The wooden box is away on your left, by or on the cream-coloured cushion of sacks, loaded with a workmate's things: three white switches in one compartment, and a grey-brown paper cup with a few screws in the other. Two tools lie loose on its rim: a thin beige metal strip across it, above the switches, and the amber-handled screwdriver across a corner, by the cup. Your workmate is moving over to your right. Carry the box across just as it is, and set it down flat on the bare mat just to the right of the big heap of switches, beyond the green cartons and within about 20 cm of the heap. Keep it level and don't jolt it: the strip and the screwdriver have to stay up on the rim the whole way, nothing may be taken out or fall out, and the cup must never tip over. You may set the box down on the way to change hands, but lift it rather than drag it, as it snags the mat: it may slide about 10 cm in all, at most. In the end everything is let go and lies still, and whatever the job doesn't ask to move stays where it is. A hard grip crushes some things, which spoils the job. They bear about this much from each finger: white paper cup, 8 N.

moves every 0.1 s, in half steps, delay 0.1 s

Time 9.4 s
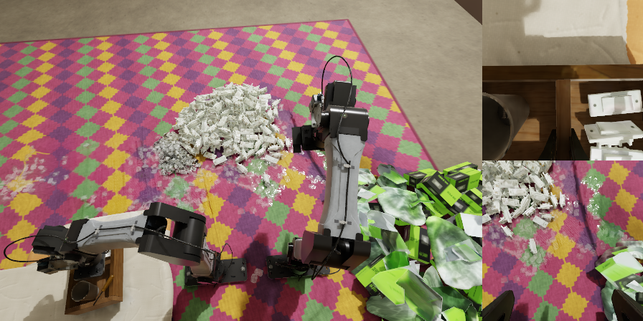C557 R548647360499589546600498505092 L388695283461592490474500597012

L470422504498500524490
L470424504498500526490
L468422504498500526490
L468424504498500526490
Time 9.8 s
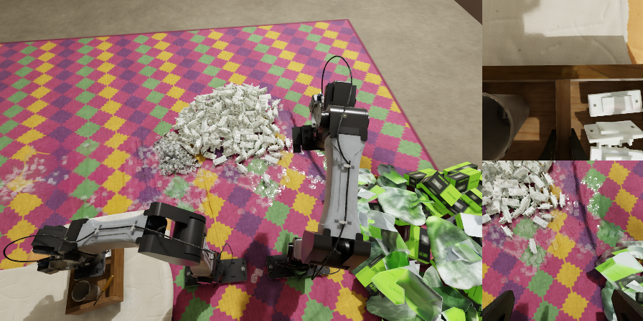C557 R548647360499589546600498505092 L388695283462592490474500597012

L472428502498498524490
L480444499499498518490
L488468497497498510490
L496492496
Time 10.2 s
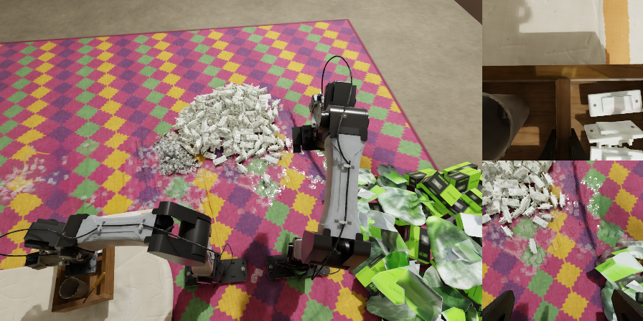C557 R548647360499589546600498505092 L384686283452587490475497597012

L502504496
L500504498
L500504500
L500504500
